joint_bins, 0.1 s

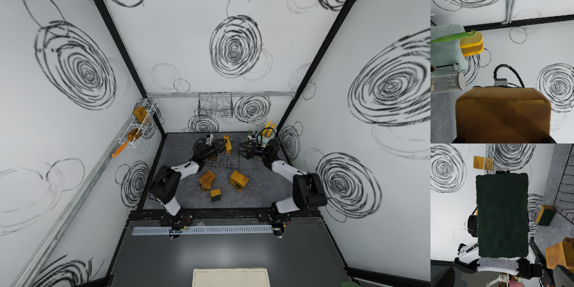R joints 7 85 46 41 -71 84, 330 -101 281, 20 98 0, 13 -2 -99, 89. L joints -30 96 52 50 30 -87, 375 -11 286, 50 -86 10, -15 2 99, 53. Camera -129 65 889, 64 -1 -77, -2 -100 0

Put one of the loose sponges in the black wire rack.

128 128 128 128 128 128 248 128 128 128 128 128 128 51
